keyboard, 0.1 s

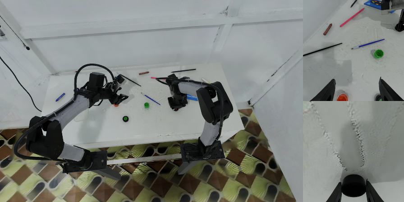R 129 943 464, 1 100 -1, 97 0 24, 35. L -173 811 493, 62 66 43, 58 -2 -82, 64. Camera 959, -2 88 48, 100 2 0

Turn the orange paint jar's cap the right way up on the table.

R> x18 L> x1
